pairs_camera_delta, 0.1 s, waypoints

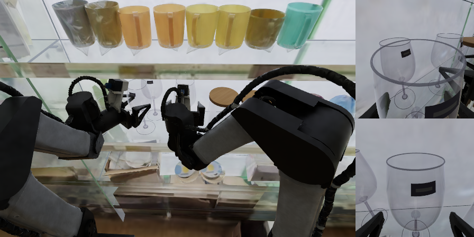R 22 -49 624, 11 -62 78, 99 7 -9, 92. L -126 -54 604, 65 -47 60, 76 45 -47, 77. Camera 513, -1 -72 -69

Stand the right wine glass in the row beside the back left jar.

R: position x=+1 y=-14 z=+17 rotation rx=-0.2 ry=-0.4 rz=-0.5 grip=+1 | L: position x=+0 y=+0 z=+0 rotation rx=-0.1 ry=+0.0 rz=+0.0 grip=-11
